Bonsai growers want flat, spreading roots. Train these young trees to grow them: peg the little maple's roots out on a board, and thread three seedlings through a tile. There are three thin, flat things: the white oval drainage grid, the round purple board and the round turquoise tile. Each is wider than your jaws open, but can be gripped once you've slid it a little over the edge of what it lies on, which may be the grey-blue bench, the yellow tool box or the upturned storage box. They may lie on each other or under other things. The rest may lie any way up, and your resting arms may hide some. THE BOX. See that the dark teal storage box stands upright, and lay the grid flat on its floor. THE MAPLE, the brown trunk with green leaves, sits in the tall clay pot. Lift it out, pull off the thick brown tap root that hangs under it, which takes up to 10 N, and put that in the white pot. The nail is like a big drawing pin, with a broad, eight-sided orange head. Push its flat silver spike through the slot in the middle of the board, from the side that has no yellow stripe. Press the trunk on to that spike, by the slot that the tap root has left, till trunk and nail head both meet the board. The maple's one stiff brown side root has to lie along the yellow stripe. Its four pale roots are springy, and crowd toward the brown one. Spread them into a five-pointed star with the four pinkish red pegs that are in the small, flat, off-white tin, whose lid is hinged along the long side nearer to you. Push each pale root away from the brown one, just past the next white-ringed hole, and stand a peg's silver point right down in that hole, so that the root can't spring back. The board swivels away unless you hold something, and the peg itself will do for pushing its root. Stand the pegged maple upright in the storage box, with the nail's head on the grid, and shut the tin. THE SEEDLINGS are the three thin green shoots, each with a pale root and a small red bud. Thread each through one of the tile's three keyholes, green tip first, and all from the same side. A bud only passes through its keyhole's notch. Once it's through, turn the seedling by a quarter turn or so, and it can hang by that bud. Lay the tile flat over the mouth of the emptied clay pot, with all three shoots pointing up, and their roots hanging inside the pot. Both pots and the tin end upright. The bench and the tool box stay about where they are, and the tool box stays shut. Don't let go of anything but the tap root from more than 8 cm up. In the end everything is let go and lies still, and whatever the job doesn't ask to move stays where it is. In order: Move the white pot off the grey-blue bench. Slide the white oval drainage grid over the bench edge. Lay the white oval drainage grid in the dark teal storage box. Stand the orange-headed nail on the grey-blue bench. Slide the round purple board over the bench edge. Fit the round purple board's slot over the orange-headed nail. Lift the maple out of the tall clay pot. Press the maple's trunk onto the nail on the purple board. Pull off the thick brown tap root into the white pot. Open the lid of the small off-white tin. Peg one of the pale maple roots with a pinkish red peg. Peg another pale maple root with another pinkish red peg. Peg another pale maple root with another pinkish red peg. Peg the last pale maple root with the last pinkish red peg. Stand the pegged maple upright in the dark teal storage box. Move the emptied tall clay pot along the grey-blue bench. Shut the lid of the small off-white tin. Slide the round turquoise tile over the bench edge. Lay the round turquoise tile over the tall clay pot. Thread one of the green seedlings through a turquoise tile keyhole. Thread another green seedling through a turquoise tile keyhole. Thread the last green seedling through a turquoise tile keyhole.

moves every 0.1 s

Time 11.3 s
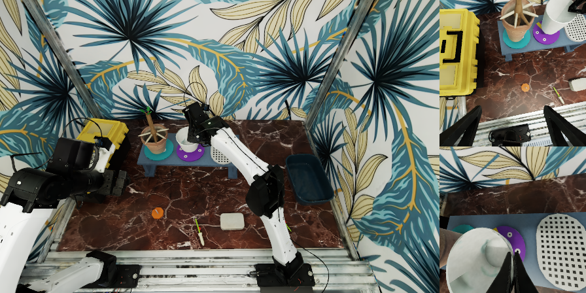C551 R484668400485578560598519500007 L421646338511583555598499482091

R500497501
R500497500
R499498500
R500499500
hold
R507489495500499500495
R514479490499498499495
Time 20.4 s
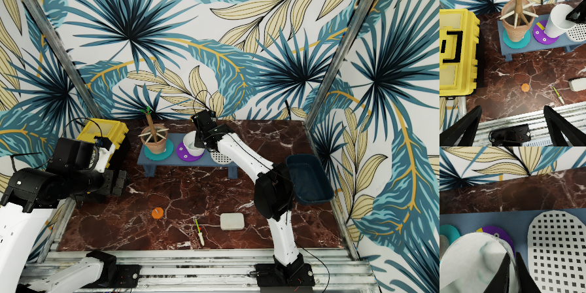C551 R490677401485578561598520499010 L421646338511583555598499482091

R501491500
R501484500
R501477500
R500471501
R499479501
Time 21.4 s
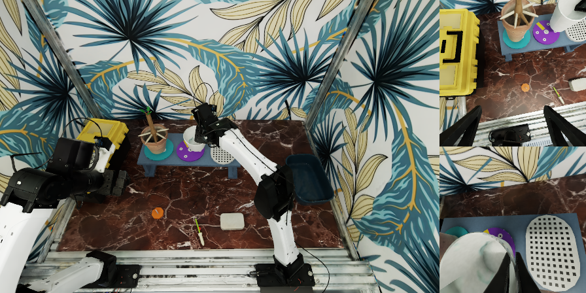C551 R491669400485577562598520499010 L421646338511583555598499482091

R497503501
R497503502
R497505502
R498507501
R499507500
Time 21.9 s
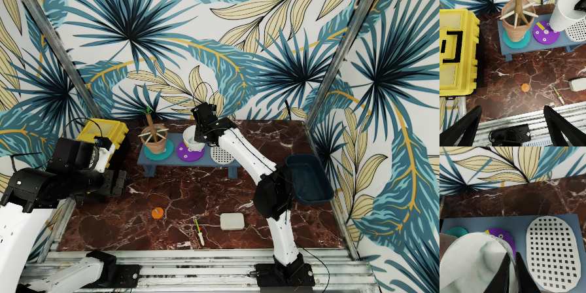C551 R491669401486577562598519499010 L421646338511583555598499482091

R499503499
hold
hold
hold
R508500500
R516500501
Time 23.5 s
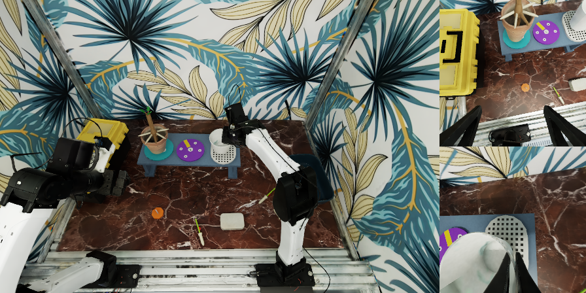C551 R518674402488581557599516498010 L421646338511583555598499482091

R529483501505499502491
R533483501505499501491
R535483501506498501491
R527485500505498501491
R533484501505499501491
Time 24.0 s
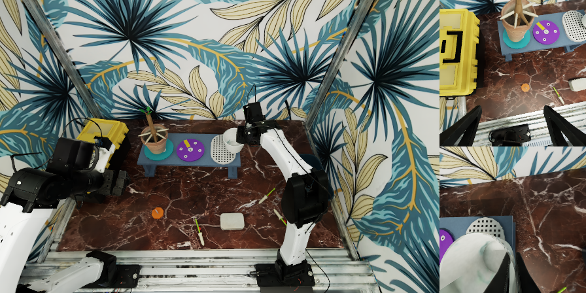C551 R532674403489581557599515497010 L421646338511583555598499482091

R535484502505499501491
R527485500505498501491
R533485500505499501491
R535485500505498501491
R526485499505498501491
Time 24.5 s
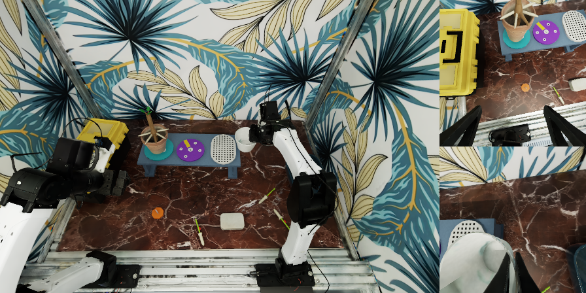C551 R546673404490581557599515497010 L421646338511583555598499482091

R532485499505498501491
R533485499504498501491
R525486498504497501491
R528489498504498500491
R527493498504498500491
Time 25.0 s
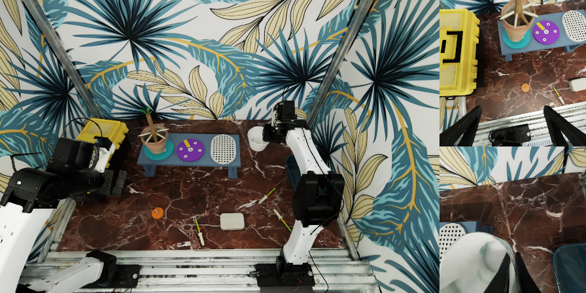C551 R558673405490581558599515497010 L421646338511583555598499482091

R519505498503497501491
R512517498503498501491
R503525499503498501491
R499526501505498501491
R499523505507499501491
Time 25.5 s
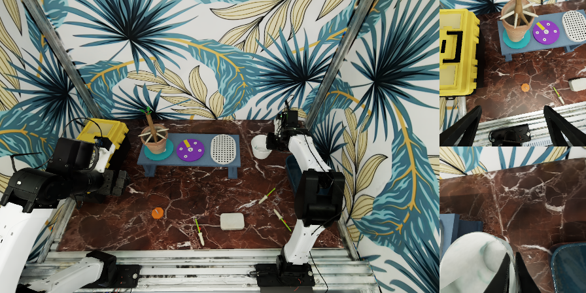C551 R563686403489583555599515497010 L421646338511583555598499482091

R499523507508499501491
R499523508508499501491
R499525509507499501491
R499516509506499501491
R499518508505499501491
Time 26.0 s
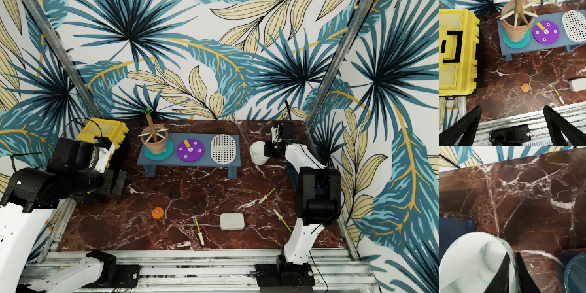C551 R562696403489581557599515498010 L421646338511583555598499482091

R499519506504499501491
R499522504503500501491
R499518503
R500515503
R500511503503500501491
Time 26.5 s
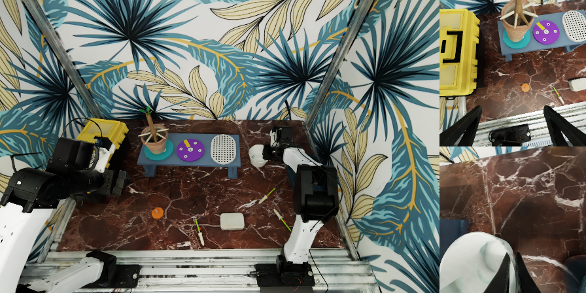C551 R562703404489580558599515498010 L421646338511583555598499482091

R500511503503500501491
R500512501
R500513501
R500510501
R499510501
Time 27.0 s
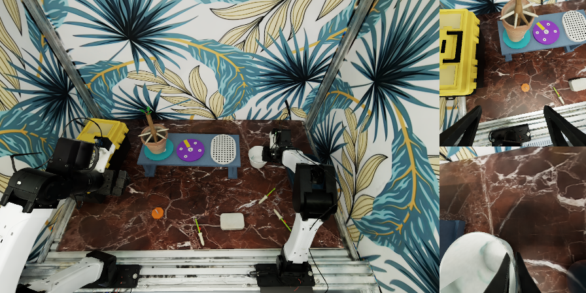C551 R562706404489580559599515499010 L421646338511583555598499482091

R499510500
R499509499
R500507499
R500505499
R500504499
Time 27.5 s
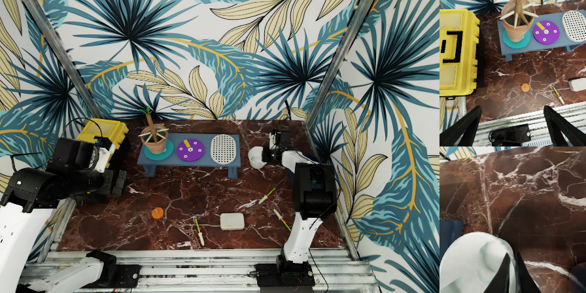C551 R562707405489579560599515499010 L421646338511583555598499482091

R500504499
R500505499
R499504499
R500502500
hold
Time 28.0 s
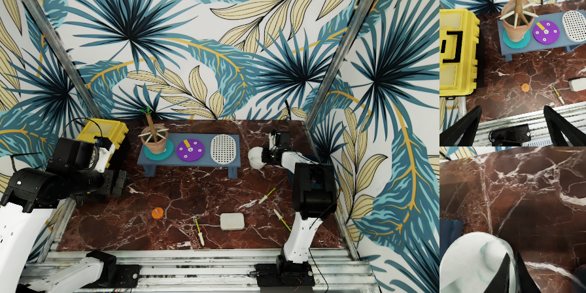C551 R562708405488579560599515499010 L421646338511583555598499482091

hold
hold
hold
R501501499499500500523 L508492510501502500460
R501501499499500500523 L517485519502504499460
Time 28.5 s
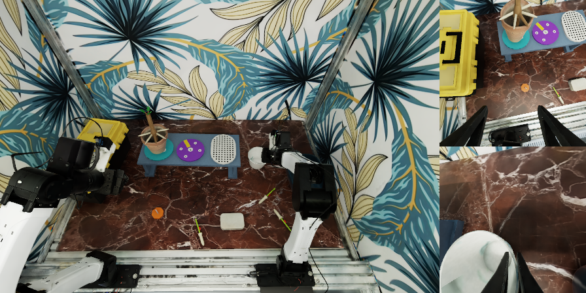C551 R562708405488579560599516500022 L423645339512582555598499480062

R501501499499500500519 L524477527503505499460
R502493499 L526480531503505499468
R503485499 L526485533503505499478
R504477499 L526486533504504498493
R502476501 L517490523504503499500
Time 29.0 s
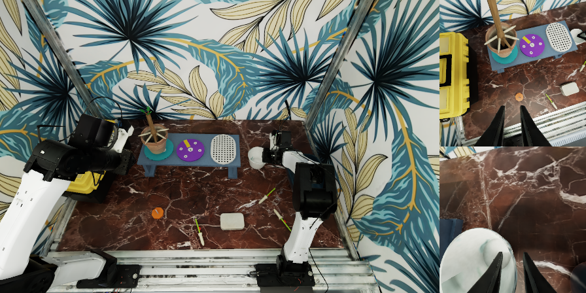C551 R563708404488580559599516499032 L434640351518582555596498472021

R502469502 L519492525504503498500
R502465500 L522494527504504498500
R504459500503499499500 L529493534505506498500
R503462500504499498500 L523495527504505498500
R500466497505498496528 L523497527504505498500
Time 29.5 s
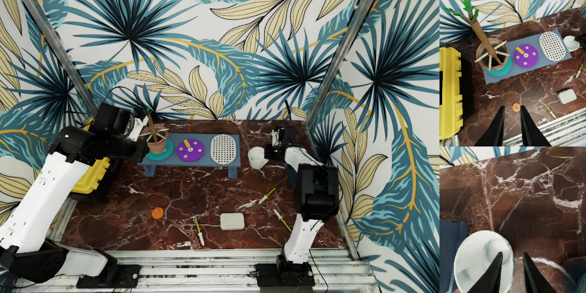C551 R564702405488580559599516498039 L442640361521580556595498467021

R497472493504497494528 L524497528505506498500
R496476490504496493515 L531498534506508498500
R497481490503496493500 L524499526504506498500
R496484488503496493500 L524502527504507498500
R494484488503495492500 L526502528505507498500
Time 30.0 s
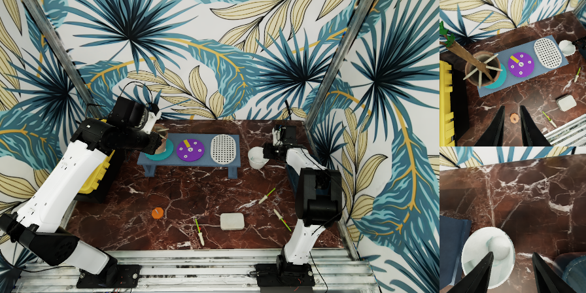C551 R564698402489579560599512502059 L450642371526579556592498462021

R493483486504495491500 L531503534506508498500
R494481491505496492500 L525503526505507498500
R495480492506496492500 L525506526505507498500
R496480494506496491500 L525506527505507498500
R495480492506495490500 L530510533505508498500
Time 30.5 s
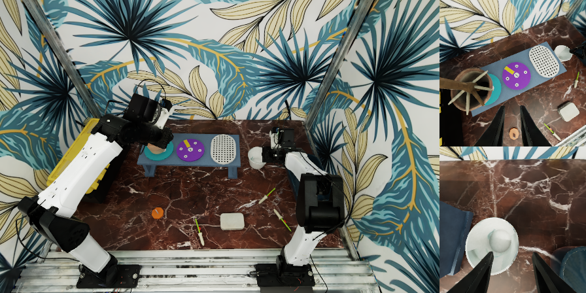C551 R562697398492579561600505507059 L459646381531576557589498455021

R495481495506496492500 L525509526504506498500
R494480492507495490500 L525511526504506498500
R492479489508494488500 L526509526505507497500
R490477485509493486500 L530513532506508497500
R493477491508494488500 L524511525505507498500
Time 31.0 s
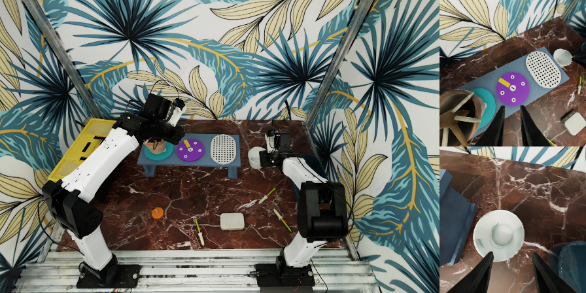C551 R559695393495577564599495514059 L468653391535575556586498450021

R494477492509494487500 L524513524504507498500
R494479492509494486500 L525512525505507498500
R491480486509493484500 L529516530506508497500
R493480491508495488500 L524514524505506498500
R494478492510495487500 L523517523504506498500
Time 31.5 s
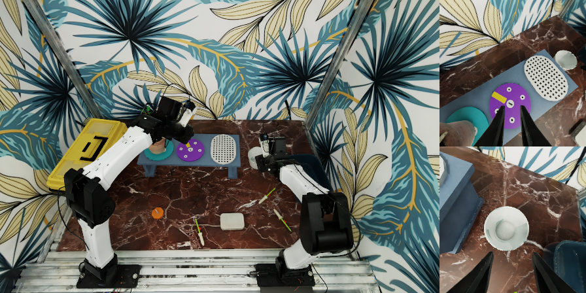C551 R556691389499573568596481522059 L475662400539573556583498445021

R494479492510495486500 L524515525505506498500
R491480487510494484500 L528518529506507497500
R493480492509495487500 L523515522505506498500
R494478493510495486500 L522519521504507498500
R493479491511495485500 L523520522504507498500
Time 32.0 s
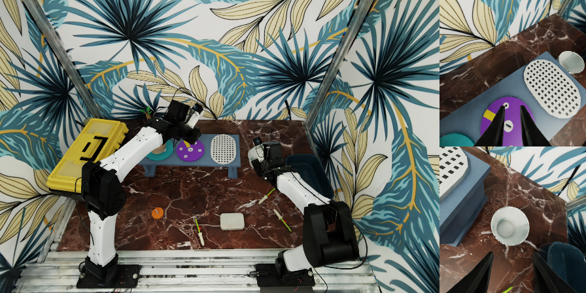C551 R552689385503568573590465528059 L482670407542572555580499440021

R490481488511495484500 L525522525505507497500
R488479487512494482500 L525529525504507497500
R489477488513495481500 L525533524504507498500
R491478490512496483500 L523527522504506498500
R490477488513496481500 L517513515505505498500
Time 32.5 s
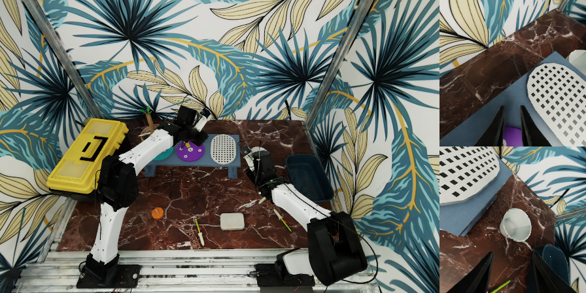C551 R545687379507560580577446534059 L489684415546571554577499436021

R488477487515496479500 L512502509504504498500
R483478484516495476500 L508494505504503497500
R482478485517496475500 L507494504503503498500
R482477487518498475500 L506496503503502498500
R483476488519499475500 L505497503502502499500
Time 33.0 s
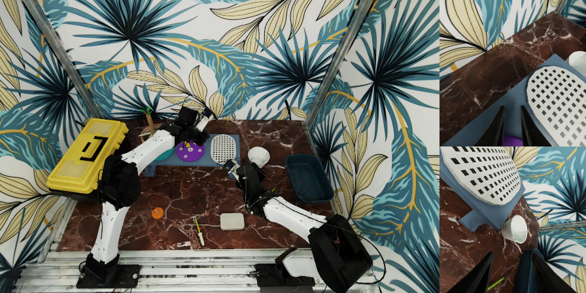C551 R535685372511546588554423533059 L490684417548569555576499435021

R481478489519501475500 L504498502
R479482490518502475500 L504500501
R476487491517504475500 L502503501
R475487492517506476500 L501504500
R485484495514507484500 L500504500
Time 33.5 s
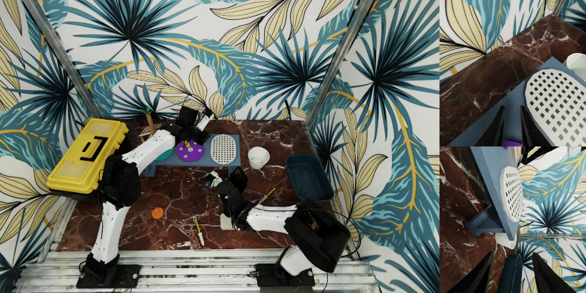C551 R521686368516527595523405523059 L491683417549568555575499434021

R489484497513508488500 L500502500
R489482499512508491500
R485487500511507491500
R485487499509505493500
R488484501508505496500
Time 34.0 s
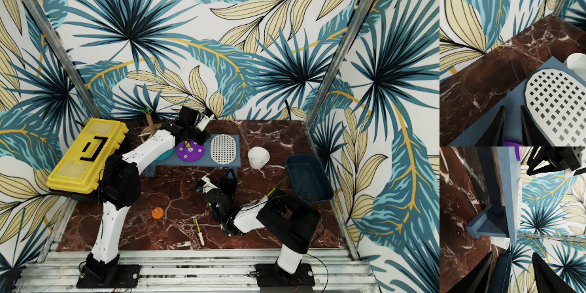C551 R515688367522516596507401514059 L491683417549568555575499434021

R491484502508505498500
R491487502507505499500
R491491501505504499500
R491491501504504499500
R491490501504504499500
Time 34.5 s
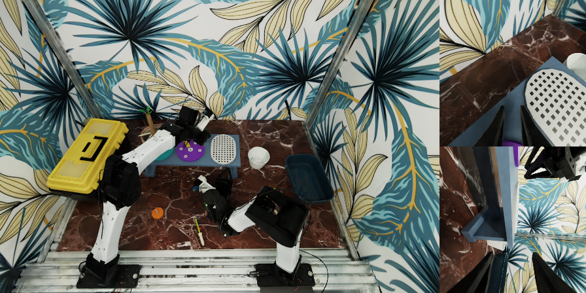C551 R512687368525510596503401510059 L491683417549568555575499434021

R490492501504503499500
R493493499503503499500
R496492499503503500500
R498490498503503501500
R498490499503502502500
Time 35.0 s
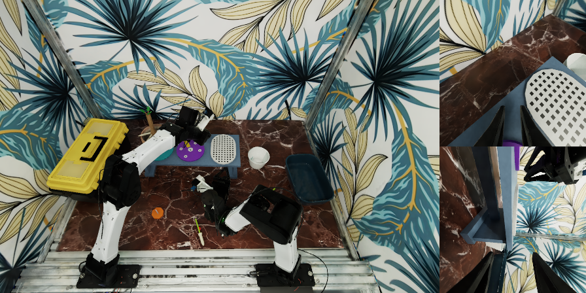C551 R511687369526508596501400508059 L491683417549568555575499434021

R497492499502502502500
R497493499502502502500
R498494499
R499496499
hold
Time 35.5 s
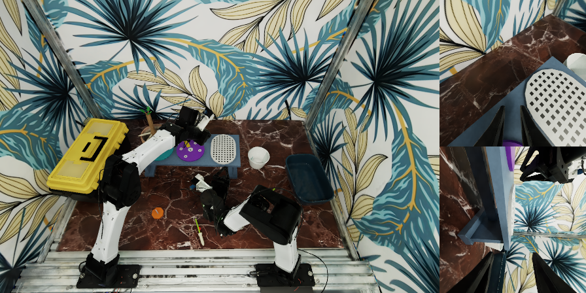C551 R510686369528507596503400507059 L491683417549568555575499434021

hold
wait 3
L500505500
L500508500
L500511500
L500511500
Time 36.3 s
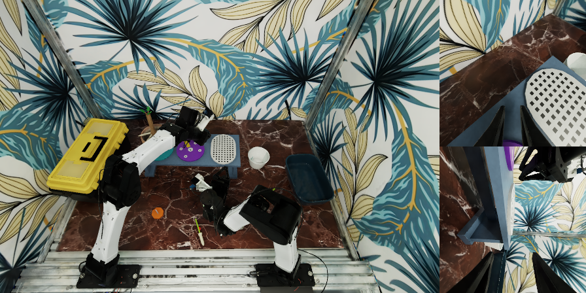C551 R510686368528507596503400507059 L491684417549568555575499434021

L501513499
L502514499501500499500
L502512499
L503510498
L504504499
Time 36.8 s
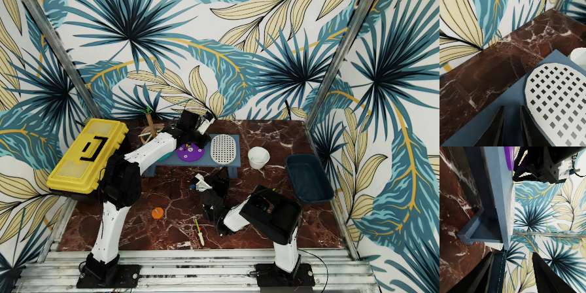C551 R510686368528507596503400507059 L492688416549568554575499433021

L504502499
L502502499
L500502499
L499502499
L499502499
